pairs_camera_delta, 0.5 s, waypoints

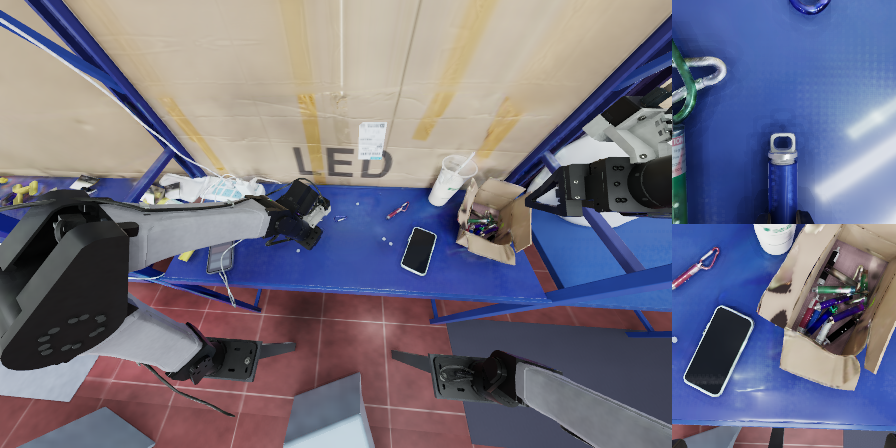R 370 -39 305, 2 7 100, 100 2 -3, 91. L -71 42 602, 27 25 93, 79 50 -36, 12. Camera 550, -3 -52 -85

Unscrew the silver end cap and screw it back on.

R: position x=+0 y=+0 z=+0 grip=+1 | L: position x=+10 y=-11 z=+6 rotation rx=+2.9 ry=+0.1 rz=-0.9 grip=-12
